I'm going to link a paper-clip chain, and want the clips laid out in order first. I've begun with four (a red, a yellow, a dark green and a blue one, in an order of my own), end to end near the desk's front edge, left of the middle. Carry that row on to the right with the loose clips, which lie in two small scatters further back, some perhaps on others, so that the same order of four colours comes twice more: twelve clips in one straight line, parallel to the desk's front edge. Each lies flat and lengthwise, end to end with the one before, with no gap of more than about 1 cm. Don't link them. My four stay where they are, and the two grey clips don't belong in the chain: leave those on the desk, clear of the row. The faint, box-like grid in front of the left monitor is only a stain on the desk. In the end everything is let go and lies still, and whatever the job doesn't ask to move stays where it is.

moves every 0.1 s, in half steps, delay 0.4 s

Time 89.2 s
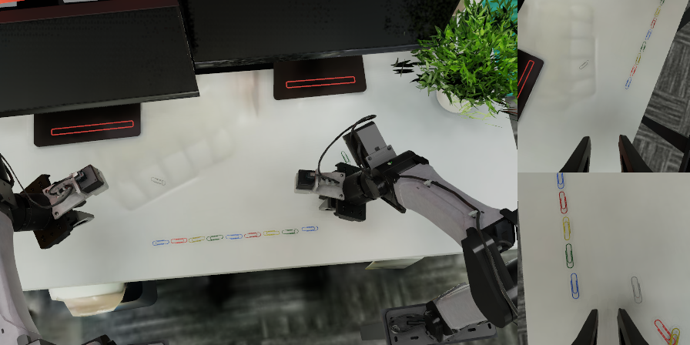C572 R529769322451587497509508599021 L423732308544587523548499412028

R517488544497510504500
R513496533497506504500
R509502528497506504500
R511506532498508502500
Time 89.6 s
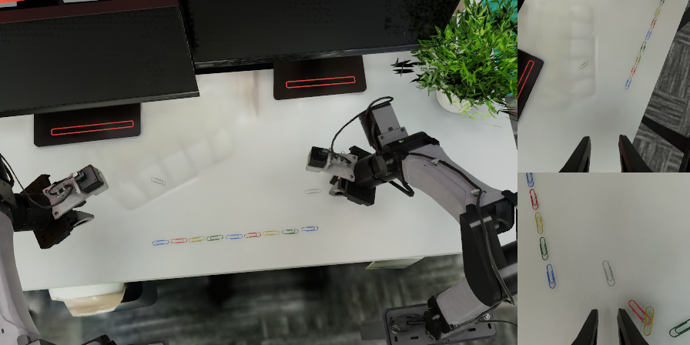C572 R534770330451587497519514597021 L423732308544587523548499412028

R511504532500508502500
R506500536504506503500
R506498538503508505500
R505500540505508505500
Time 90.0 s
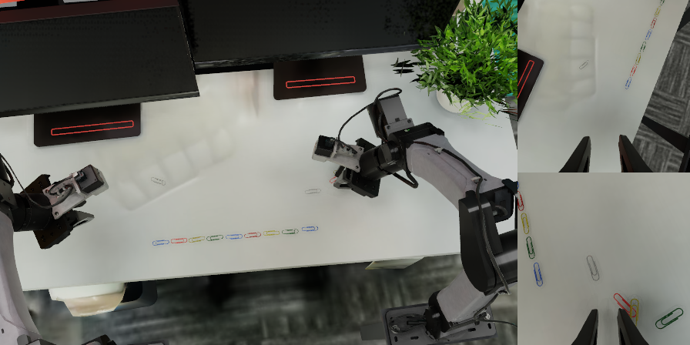C572 R536771333450587496523517596021 L423732308544587523548499412028

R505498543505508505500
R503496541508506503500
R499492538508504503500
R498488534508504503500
